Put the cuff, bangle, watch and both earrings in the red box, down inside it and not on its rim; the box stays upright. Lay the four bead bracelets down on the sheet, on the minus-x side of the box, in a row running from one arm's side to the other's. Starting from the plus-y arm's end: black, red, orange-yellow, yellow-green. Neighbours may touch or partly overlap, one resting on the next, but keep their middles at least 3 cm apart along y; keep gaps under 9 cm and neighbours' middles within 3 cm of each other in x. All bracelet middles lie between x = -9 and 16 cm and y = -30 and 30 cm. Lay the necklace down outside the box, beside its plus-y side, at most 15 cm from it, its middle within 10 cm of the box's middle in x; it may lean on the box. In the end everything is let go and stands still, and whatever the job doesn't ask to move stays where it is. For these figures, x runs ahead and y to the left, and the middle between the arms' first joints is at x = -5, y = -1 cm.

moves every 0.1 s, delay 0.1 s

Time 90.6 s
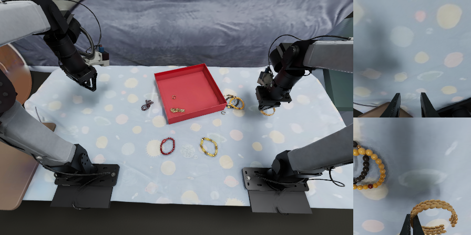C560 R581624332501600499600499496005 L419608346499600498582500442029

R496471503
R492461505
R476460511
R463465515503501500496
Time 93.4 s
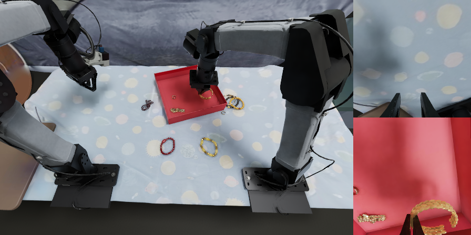C560 R522623351498600504600502496005 L419608346499600498582500442029

R507529491494500496496
R506529491495500496496
R507531491495500496496
R507532490494500496496
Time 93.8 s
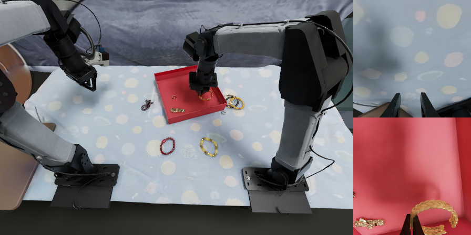C560 R522626352498600504600502496005 L419608346499600498582500442029

R508529490494500496496
R508526490494500496496
R507523490494500496496
R507522490495500496496
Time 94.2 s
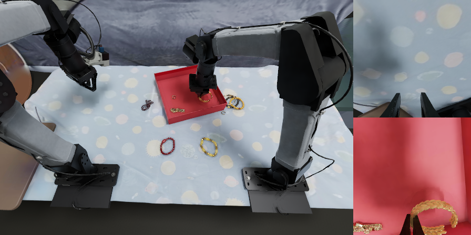C560 R522628351499600504600501496005 L419608346499600498582500442029

R507522490495500496496
R507522490495500496496
R506518492495500497496
R503511496497500498496
R501504499
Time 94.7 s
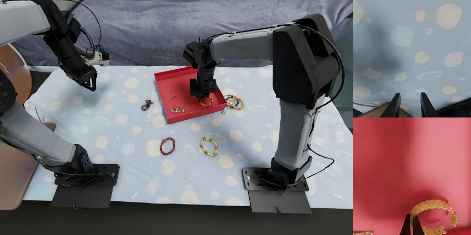C560 R524633349502600499600498496005 L419608346499600498582500442029

hold
hold
hold
R500500500500500500521
R500500500500500500521
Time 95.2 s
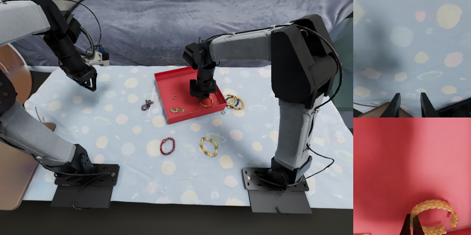C560 R524634349502600499600498496008 L419608346499600498582500442029

R500500500500500500514
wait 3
R498492503
R496485505
R498468507501501501500
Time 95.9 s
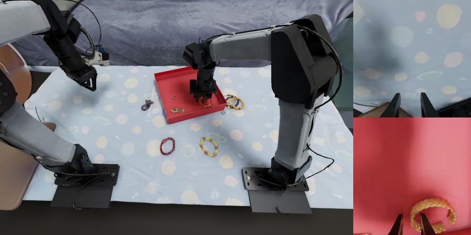C560 R524633349503600498600497496025 L419608346499600498582500442029

R500453509503501502500
R517449510504502503500
R533446512506502504500
R542452514507501505500
